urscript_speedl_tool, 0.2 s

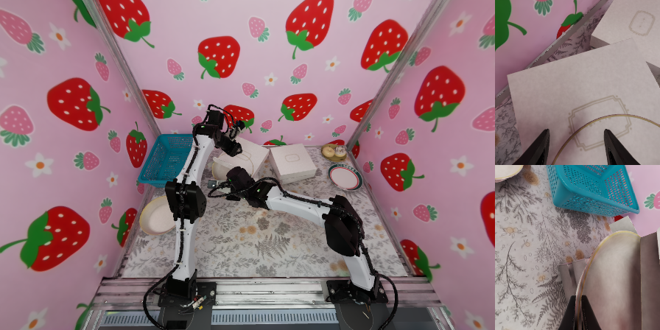R -97 650 426, -56 59 59, 20 -59 78, 7. L -55 593 596, 47 76 44, 66 1 -75, 54. Camera 798, 0 77 64, 100 0 0

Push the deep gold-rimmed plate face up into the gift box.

speedl(in_tool([-0.021, -0.022, -0.029, 0.19, 0.16, -0.22]), a=5) # right
rq_move(255) # right
speedl(in_tool([0.001, -0.004, 0.001, 0.09, -0.01, -0.10]), a=5) # left
rq_move(108) # left
